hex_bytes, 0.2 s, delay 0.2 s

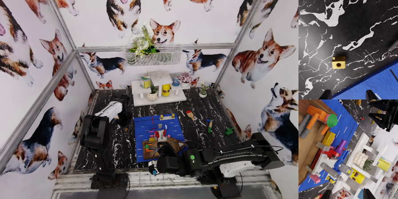R 52 666 262, -40 57 72, -52 -78 34, 33. L -173 788 471, 4 100 5, 48 -6 88, 40. Camera 863, -1 75 66, 100 2 0

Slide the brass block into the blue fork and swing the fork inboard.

80080080080080080D9E38068018007EF7FD8048F1
